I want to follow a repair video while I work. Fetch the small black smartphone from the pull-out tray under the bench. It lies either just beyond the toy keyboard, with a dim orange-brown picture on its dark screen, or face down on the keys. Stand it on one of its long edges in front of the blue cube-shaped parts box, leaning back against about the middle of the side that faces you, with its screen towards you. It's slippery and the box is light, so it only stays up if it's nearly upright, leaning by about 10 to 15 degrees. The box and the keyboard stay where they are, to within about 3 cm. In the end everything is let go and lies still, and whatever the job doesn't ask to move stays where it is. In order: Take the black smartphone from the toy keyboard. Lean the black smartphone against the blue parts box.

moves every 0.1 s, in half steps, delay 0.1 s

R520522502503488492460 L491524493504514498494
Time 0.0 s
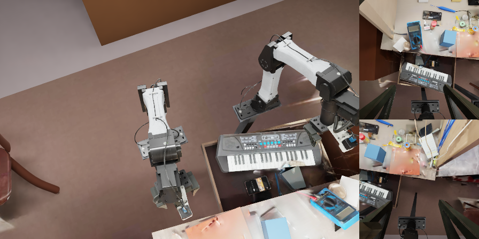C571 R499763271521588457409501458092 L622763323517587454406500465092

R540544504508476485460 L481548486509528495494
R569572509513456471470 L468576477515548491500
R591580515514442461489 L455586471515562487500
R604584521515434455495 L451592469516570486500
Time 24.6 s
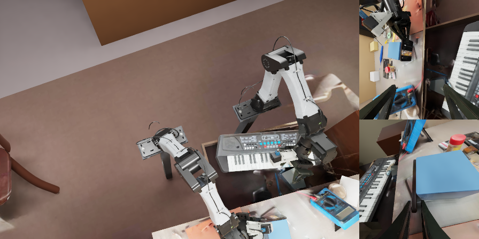C571 R579830258582553522514519403021 L603807301474578444475551582092

R497502508
R489498505
R484494502
R470482499
R459466492
R440436482494498495500
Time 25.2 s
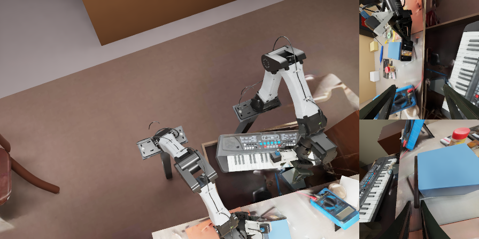C571 R577832259580555524513524404021 L603807301474578444475551582092

R430402475491498491500
R441382468484496484529
R458376462476494479529
R475396471476492481540
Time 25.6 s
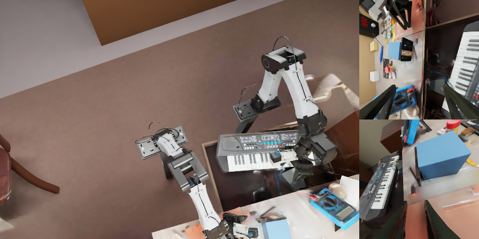C571 R564826257578557526509531405043 L603807301474578444475551582092

R484414480480492484540
R495434485481492486529
R501440486483494486510
R505446488485496486500
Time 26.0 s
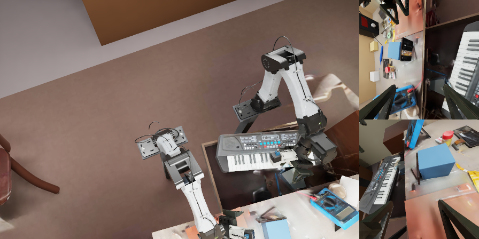C571 R561821255579556525511527404091 L603807301474578444475551582092

R505448490487498487500
R505450490487498487500
R503450492489498489500
R503456492489498489500
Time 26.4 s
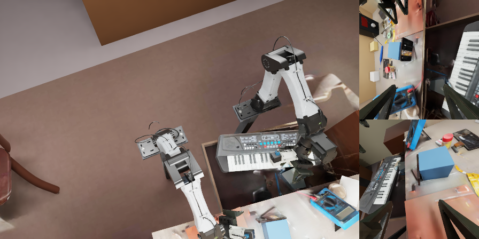C571 R561819255579555525513525404091 L603807301474578444475551582092

R503468492493498493500
R502486496
hold
R500504502
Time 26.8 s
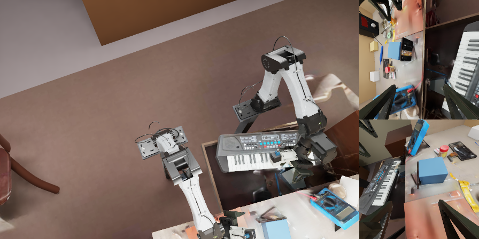C571 R561813253582553523515520403091 L603807301474578444475551582092

R500504502
R500504502
R500504500
hold
hold
